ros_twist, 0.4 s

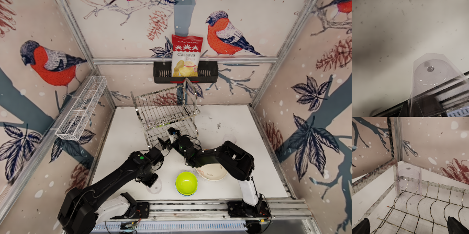R 373 129 146, 72 68 -11, 69 -73 0, 86. L 122 208 90, -2 1 -100, -58 -82 0, 5. Camera -111 62 898, 64 0 -77, -1 -100 -1

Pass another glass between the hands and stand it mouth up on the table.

right_twist: {linear: {x: 0.019, y: 0.017, z: -0.008}, angular: {x: -0.01, y: 0.00, z: 0.00}}
right_gripper: {position: 0.085}
left_twist: {linear: {x: -0.002, y: 0.001, z: -0.001}, angular: {x: 0.01, y: 0.01, z: 0.01}}
left_gripper: {position: 0.000}
